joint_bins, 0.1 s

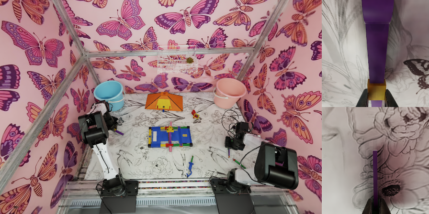R joints -18 81 32 -27 0 -1, 231 -378 15, 23 -7 -97, -30 -95 0, 9. L joints 16 125 92 -62 3 -44, 369 410 23, -7 -8 -99, 88 -47 -3, 18. Camera -118 65 872, 63 0 -78, -2 -100 -2

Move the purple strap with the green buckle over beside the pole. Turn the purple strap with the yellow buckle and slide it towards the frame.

128 128 128 128 128 128 0 127 128 126 130 128 116 9
